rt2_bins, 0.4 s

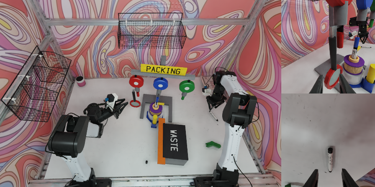R 420 -404 55, -17 -6 -98, 34 -94 0, 37. L 388 143 175, 59 -81 1, -81 -59 0, 26. Camera -114 67 872, 63 -1 -78, -2 -100 0

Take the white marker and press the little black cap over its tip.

0 121 127 106 128 131 128 154 128 128 128 128 128 128 185
